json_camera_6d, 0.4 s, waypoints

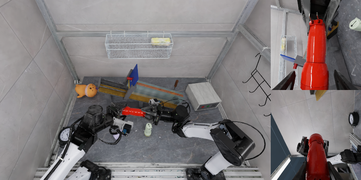R 37 117 719, -99 -15 -7, -16 78 61, 36. L -55 107 702, 67 -28 68, -11 87 47, 71. Camera 896, 0 -63 -77
{"right": {"position": [0.037, 0.117, 0.719], "rotation": [0.042, -0.610, 0.792, -0.162, 0.778, 0.607], "gripper": 0.036}, "left": {"position": [-0.055, 0.107, 0.702], "rotation": [0.730, 0.397, -0.556, -0.115, 0.874, 0.472], "gripper": 0.071}}

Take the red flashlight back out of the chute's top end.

{"right": {"position": [0.038, 0.118, 0.717], "rotation": [0.128, -0.955, 0.269, -0.115, 0.255, 0.960], "gripper": 0.000}, "left": {"position": [-0.058, 0.104, 0.701], "rotation": [0.854, 0.266, -0.447, -0.148, 0.948, 0.281], "gripper": 0.072}}
